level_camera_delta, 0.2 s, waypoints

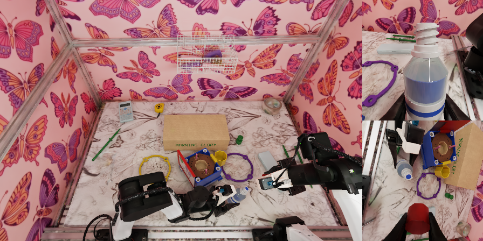R 284 627 268, -40 86 30, -21 -41 89, 28. L 198 801 258, 95 22 21, 22 -1 -98, 47. Camera 880, -1 77 64, 100 1 0

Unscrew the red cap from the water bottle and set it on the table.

R539510504494550494472 L500500501499500501454
